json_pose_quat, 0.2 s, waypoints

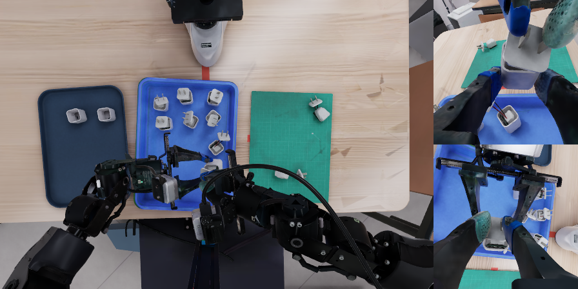R 216 4 204, 22 66 -72, 92 11 38, 15. L 234 -7 152, 5 -99 -14, -97 -1 -26, 31. Camera 298 -14 724, -3 -2 -100, -4 -100 2
{"right": {"position": [0.216, 0.004, 0.204], "rotation": [0.127, -0.565, -0.734, -0.355], "gripper": 0.015}, "left": {"position": [0.234, -0.007, 0.152], "rotation": [0.384, 0.476, -0.588, 0.530], "gripper": 0.031}}

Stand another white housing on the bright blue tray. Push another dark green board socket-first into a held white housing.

{"right": {"position": [0.216, 0.004, 0.202], "rotation": [0.127, -0.569, -0.733, -0.351], "gripper": 0.000}, "left": {"position": [0.235, -0.007, 0.152], "rotation": [0.390, 0.474, -0.586, 0.529], "gripper": 0.000}}
